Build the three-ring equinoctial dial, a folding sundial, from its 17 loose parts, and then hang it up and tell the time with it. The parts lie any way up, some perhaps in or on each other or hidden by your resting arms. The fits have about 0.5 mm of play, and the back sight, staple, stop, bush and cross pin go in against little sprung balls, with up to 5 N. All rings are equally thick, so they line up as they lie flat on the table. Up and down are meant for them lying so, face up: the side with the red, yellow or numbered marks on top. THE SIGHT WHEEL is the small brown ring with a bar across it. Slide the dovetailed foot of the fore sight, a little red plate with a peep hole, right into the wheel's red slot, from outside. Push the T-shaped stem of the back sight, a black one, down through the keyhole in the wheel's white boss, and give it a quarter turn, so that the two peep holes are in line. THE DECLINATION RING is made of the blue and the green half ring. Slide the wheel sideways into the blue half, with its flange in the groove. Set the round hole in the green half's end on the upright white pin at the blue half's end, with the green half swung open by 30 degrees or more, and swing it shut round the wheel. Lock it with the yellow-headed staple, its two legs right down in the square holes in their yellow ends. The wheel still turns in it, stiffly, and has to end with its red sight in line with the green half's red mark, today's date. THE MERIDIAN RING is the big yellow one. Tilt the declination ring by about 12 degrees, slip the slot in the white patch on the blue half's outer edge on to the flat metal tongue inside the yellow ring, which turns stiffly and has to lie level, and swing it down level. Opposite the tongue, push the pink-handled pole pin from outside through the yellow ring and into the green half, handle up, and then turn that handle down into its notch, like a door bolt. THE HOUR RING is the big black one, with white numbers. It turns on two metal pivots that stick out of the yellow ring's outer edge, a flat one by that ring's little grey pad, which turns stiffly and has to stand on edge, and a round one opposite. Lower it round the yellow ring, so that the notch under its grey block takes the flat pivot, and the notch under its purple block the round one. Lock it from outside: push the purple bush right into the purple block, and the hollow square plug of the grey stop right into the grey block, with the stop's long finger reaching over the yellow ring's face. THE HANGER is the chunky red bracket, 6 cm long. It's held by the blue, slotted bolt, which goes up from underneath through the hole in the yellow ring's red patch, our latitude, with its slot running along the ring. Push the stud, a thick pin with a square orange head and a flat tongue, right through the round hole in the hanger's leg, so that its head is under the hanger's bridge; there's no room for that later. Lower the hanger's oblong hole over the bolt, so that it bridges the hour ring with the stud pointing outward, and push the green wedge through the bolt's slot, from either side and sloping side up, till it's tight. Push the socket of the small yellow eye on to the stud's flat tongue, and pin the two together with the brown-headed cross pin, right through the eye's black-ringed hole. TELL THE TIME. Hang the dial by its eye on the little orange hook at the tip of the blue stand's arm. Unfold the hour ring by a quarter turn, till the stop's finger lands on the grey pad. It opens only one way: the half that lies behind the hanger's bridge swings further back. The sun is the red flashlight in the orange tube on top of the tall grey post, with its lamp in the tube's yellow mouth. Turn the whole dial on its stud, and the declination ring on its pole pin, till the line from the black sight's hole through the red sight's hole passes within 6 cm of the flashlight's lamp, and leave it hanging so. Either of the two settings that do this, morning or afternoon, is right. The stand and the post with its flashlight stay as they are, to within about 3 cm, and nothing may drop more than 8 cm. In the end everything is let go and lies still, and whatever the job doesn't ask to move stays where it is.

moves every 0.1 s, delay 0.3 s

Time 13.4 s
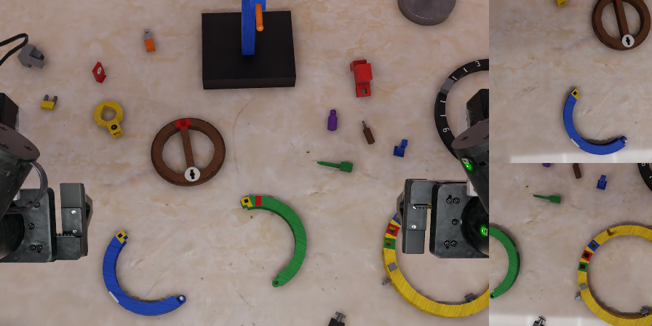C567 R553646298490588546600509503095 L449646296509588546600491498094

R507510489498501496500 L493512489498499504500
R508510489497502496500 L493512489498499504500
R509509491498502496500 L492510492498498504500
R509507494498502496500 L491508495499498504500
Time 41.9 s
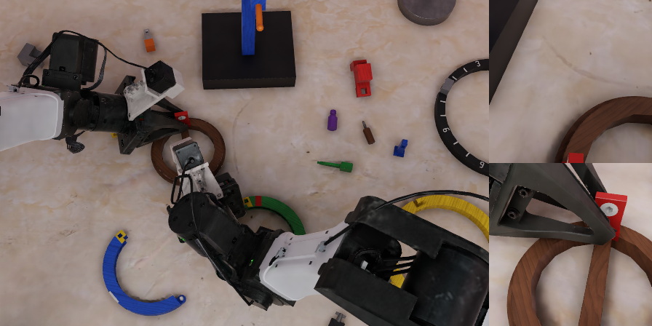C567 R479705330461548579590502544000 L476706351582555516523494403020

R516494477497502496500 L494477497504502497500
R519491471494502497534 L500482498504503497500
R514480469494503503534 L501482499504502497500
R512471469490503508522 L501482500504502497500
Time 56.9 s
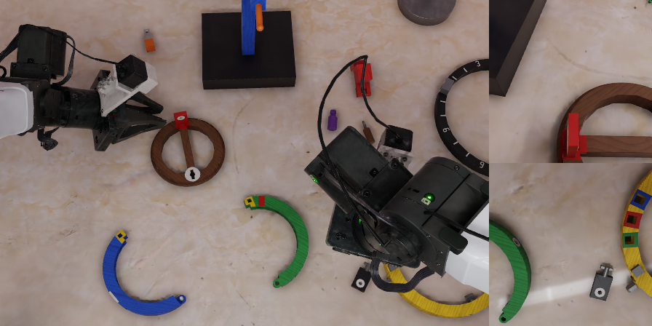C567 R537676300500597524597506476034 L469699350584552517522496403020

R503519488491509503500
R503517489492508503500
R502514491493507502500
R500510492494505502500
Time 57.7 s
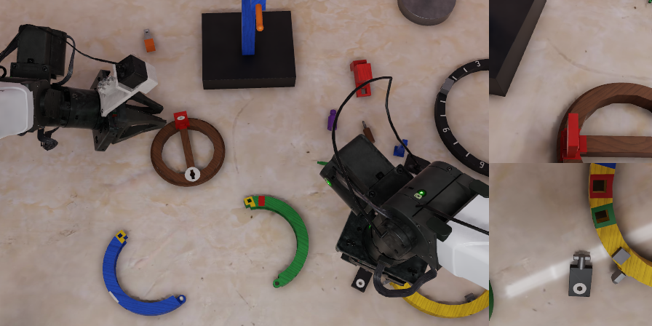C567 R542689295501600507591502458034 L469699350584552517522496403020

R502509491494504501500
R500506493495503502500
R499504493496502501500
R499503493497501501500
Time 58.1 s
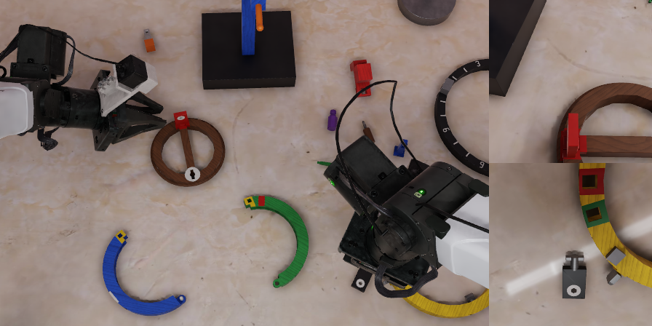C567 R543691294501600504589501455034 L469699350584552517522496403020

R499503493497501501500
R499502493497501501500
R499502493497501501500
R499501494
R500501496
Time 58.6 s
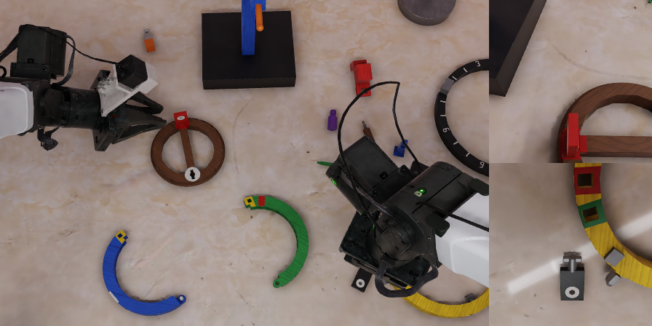C567 R543692294501600503589501454034 L469699350584552517522496403020

R500500497
R501500498
R501500498
R501500498
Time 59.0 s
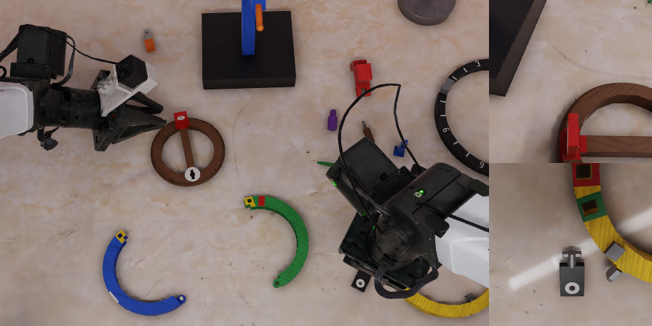C567 R543692293499600502588501453034 L469699350584552517522496403020

hold
hold
hold
hold
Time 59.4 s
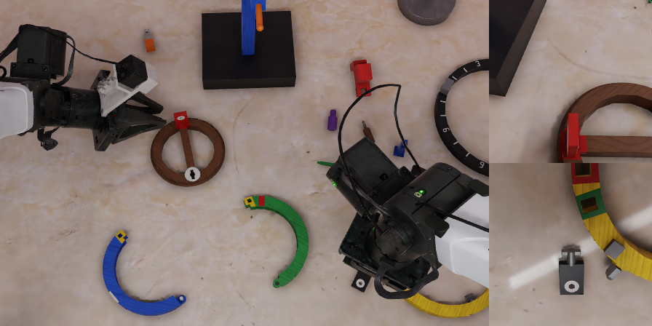C567 R543692293499600501588501452034 L469699350584552517522496403020

hold
R498510501
R496520502501499501500
R496528503
R494529506502500502500
R492519508504500503500
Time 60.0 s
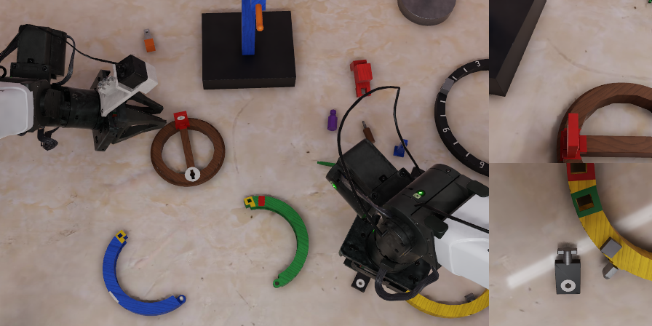C567 R544694292500600500588500453034 L469699350584552517522496403020

R491516509504500503500
R492514509504500503500
R494512508503500502500
R495510507503500502500
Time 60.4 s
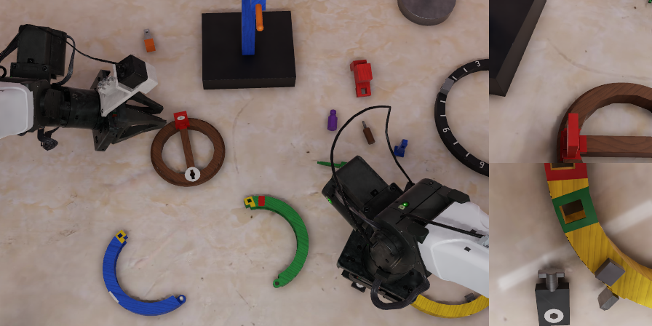C567 R544702290502600498588497453034 L469699350584552517522496403020

R495509508503500502500
R495507507503500502500
R496508506
R496508506
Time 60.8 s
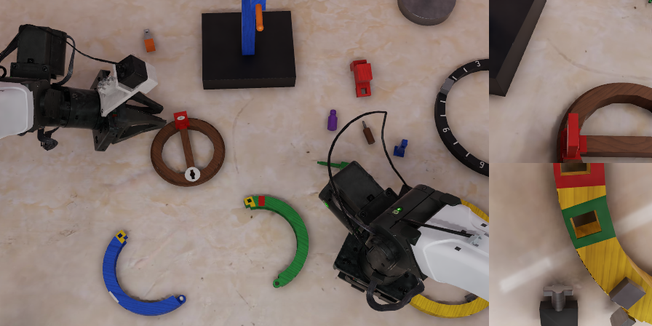C567 R544706291501600499588499453034 L469699350584552517522496403020

R496507506
R497508505
R497508505
R498507505
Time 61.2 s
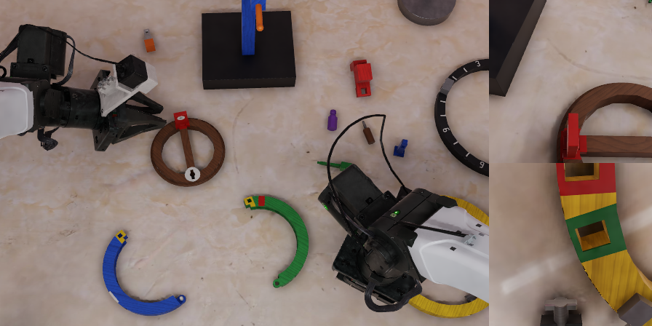C567 R543708291501600499588499453034 L469699350584552517522496403020

R497505505
R497502506
R497502505
R497502505
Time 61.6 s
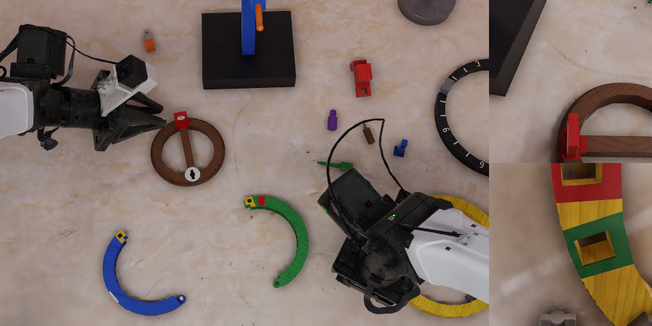C567 R544710291501600499588499453034 L469699350584552517522496403020

R497502505
R497502505
R497502505
R498501504
R498501504
R498501504
R498502503
R498502503
R498501503
R499501503
R499501503
R499501503
R499501503
R499501503500500500475 L506495496503498501514
R499501503500500500475 L512490492507497501514
R499502503500500500487 L517483482510496501508
R498501503500500501491 L523471479515496500500
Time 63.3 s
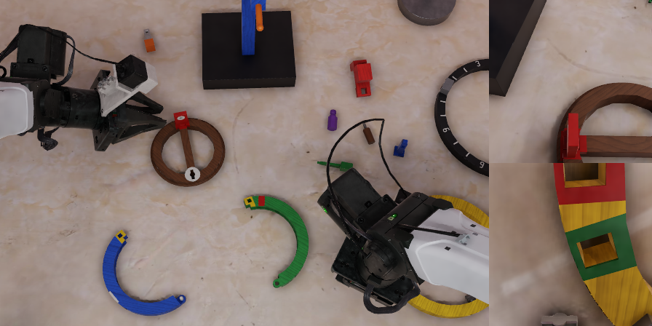C567 R543710291500600500588499453028 L469699350584552517522496403023

R498501503500500500491 L521466484516495499500
R498501503501500501491 L520466485517494499500
R498502503 L520469484516493499500
R498501503 L520471482515493499500
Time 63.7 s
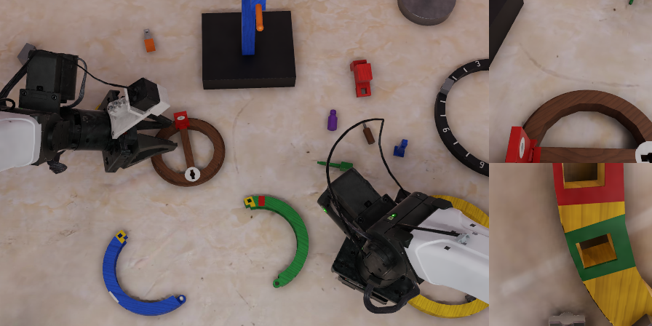C567 R544710291501600500588499453019 L474698341583552520524501403034

R499497501500500500490 L520469482516493499500
R500494500 L520467483516492499500
R501491499499500499490 L518469483516491499500
R499483502500500501490 L518469482516491498500
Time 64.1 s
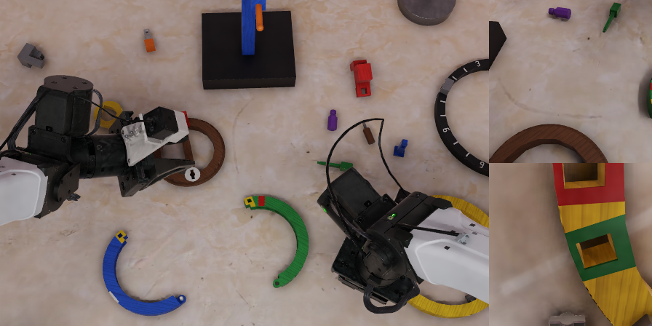C567 R544710291501600499588499453019 L481692332582550528526512404034

R497475503 L517470482516490498500
R497471502500501502490 L516470483515490498500
R495470504501504504490 L516468483515490498500
R494472503500506506490 L516468483515490497500
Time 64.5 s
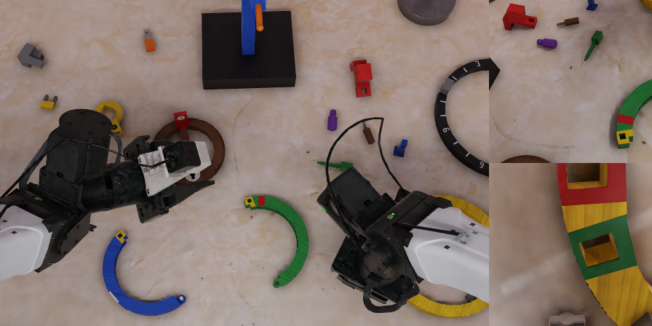C567 R543709291501600500588499453019 L489685322581546536528524407034

R493474504500507507490 L514471483514490497500
R489472507500510510490 L514472482514490496500
R486470510501511513490 L514471482514490496500
R485470511502512514490 L512472483513491496500
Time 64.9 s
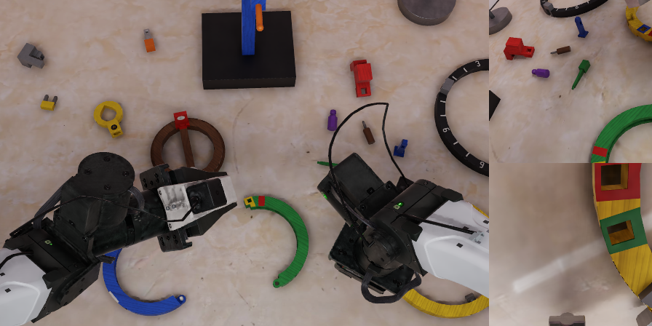C567 R541703294496600502587504451019 L496678312581541543529535411034

R481466513502513516490 L509473488511492495500
R477462517503515518490 L506476492509492495500
R473458521504517521490 L502481498507493495500
R472457523505518522490 L499483502505493495500
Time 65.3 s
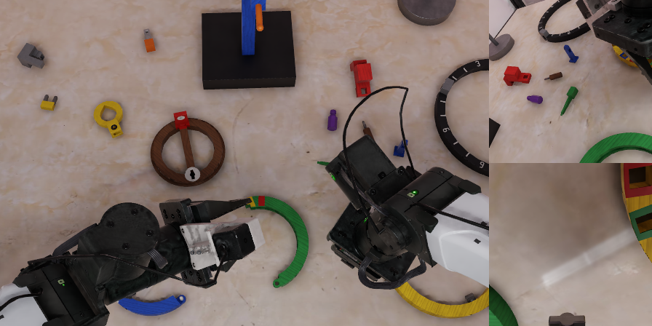C567 R537698298486599505580514442019 L504673302581536547530545416034

R473457522505517522490 L496484506504494494500
R475459521504516521490 L496484506504495494500
R479463517504513518490 L497484504504496494500
R482466515504511516490 L498484504504497494500
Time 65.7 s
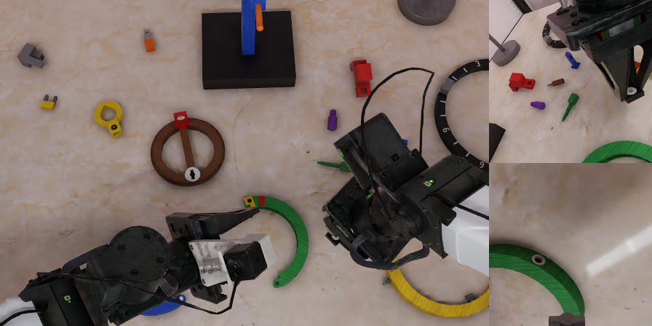C567 R531689304471595512567529431019 L505672300579534551532548418034

R484468513504509514490 L498487503503498495500
R486469512504507513490 L499493501501499497500
R487471511505506511490
R489472510505505510490
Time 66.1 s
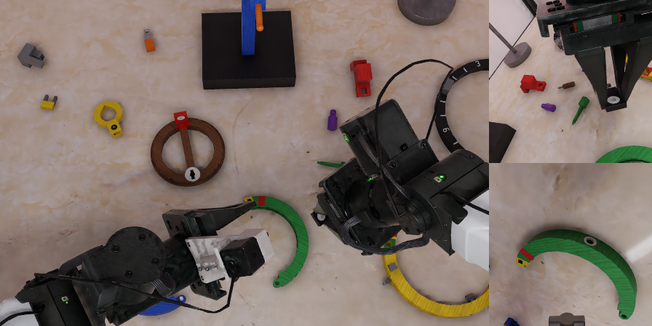C567 R526684308461590518553538424019 L505669301578530554536549421034

R491474508505504509490
R491474508504504508490
R490473507504503508490
R490473507505503509490
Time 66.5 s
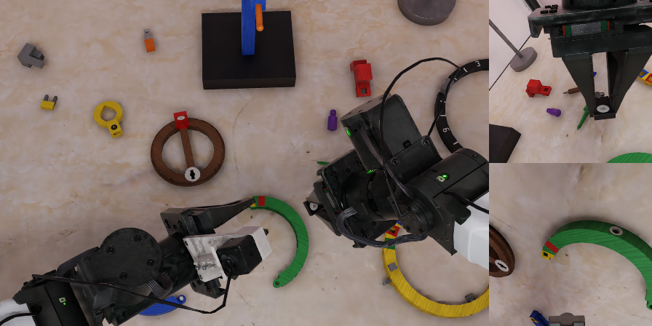C567 R523681310456587521545542422019 L505667301579528555537549421034

R492475506505502508490
R494478505504502507490
R495480503504501505490
R496481502503500505490
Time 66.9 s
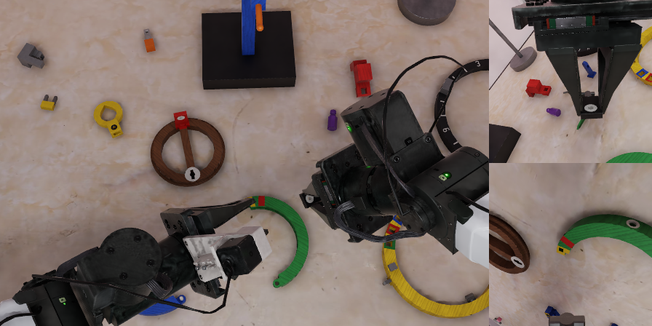C567 R522679312454585524541545420019 L505667301579528555537549421034

R497482502504500504490
R497482502504500504490
R497483502503500503490
R497488502502500502490
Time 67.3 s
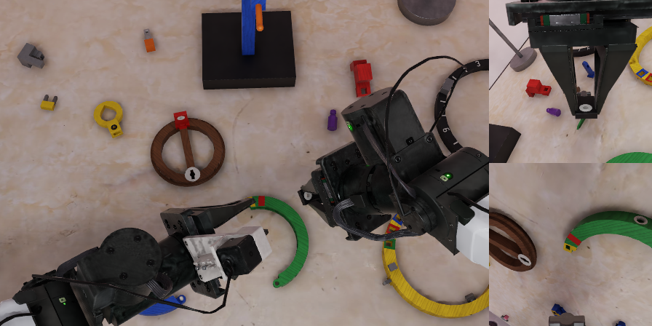C567 R521678312452584525539546420019 L505667301579528555537549421034

R499496500
R501502497
R501503497
R501503498
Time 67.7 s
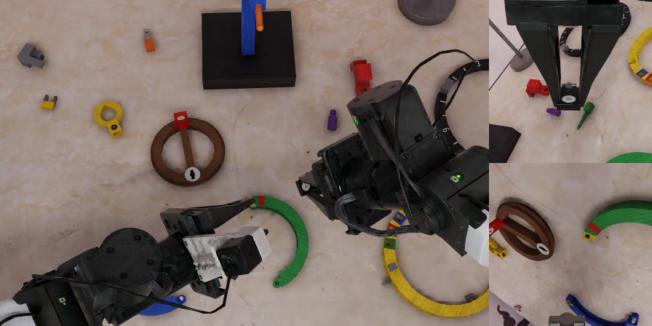C567 R520673314449581529537551422019 L505667301579528555537549421034

R501502498
R500502499
R500502499
hold
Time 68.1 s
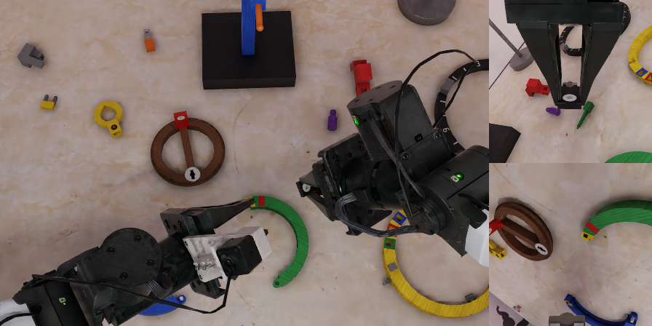C567 R520673313450582528537550421019 L505667301579529555537549421034

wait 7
L506500506501500499500
L512501512
L518503516
L523500519502500497500
L523493519503500495500
L522491518504501495500
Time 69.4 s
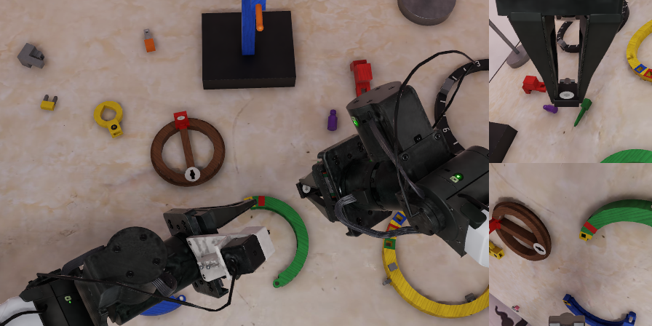C567 R520673313450582528537549421019 L505669302578530555537549421034

L519489515504501495500
L517490513503501495500
L515491511503501496500
L513493511503501497500
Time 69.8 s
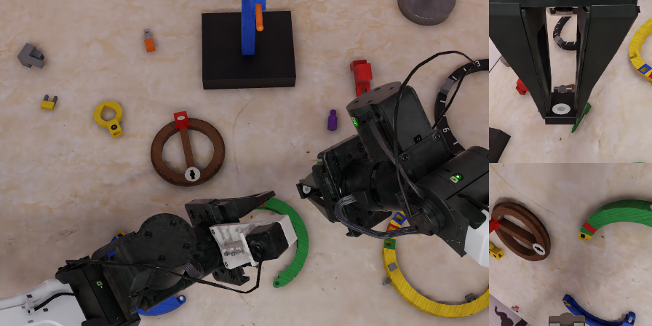C567 R520673313450582528537549421019 L511673306577532555536549421034

L510493509502501497500
L510494509502501497500
L511494509502501497500
L510494508502501498500
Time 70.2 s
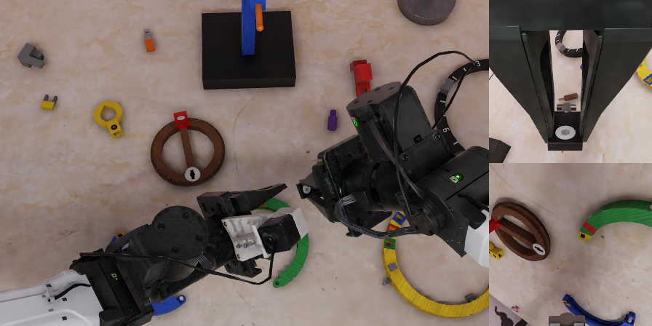C567 R520673313450582528537549421019 L514673308578530555537549421034

L510495508502501498500
L510495509502500498500
L509497508
L507496507
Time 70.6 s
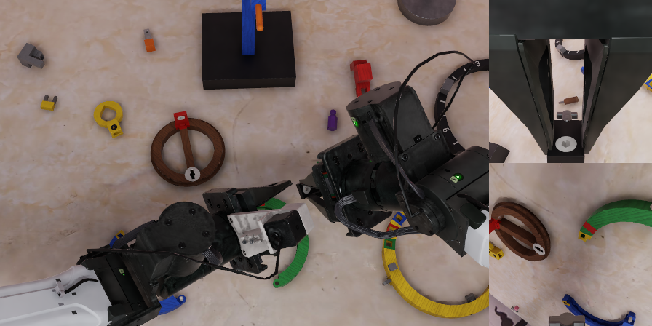C567 R520673313450582528537549421019 L516673309578530555537549421034

L505494506502500498500
L505494506502500498500
L505494506502500498500
L505494506502500498500
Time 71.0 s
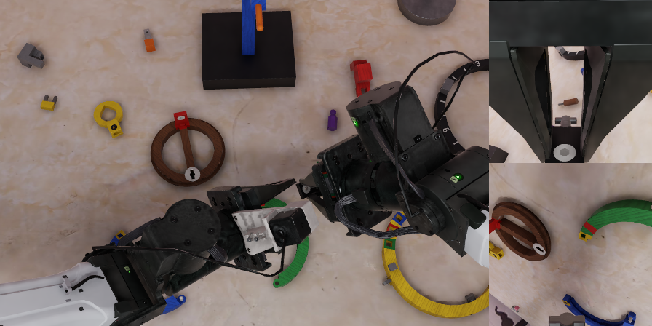C567 R520673313450582528537549421019 L517674310578530555537549421034

L504495505
L502497503
hold
hold
hold
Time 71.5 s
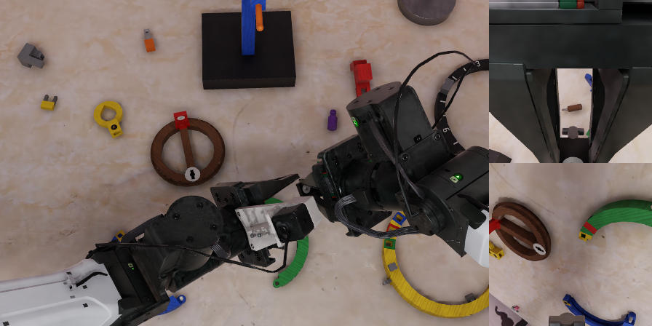C567 R520673313450582528537549421019 L518672311578528555538549421034

L501500500500501500475
L500501500500501500475
L500501500500500500487
L500500500500500500491
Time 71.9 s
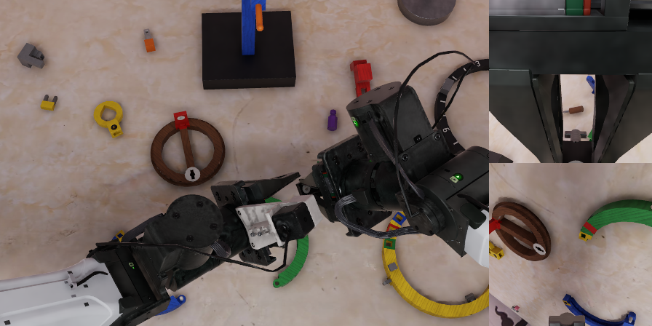C567 R520673313450582528537549421019 L519672311579528555538549421028

L500500500500500500491
L500500500500500500491
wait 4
R501501499500499500516
R501500499500499500516
R501500499500499500512
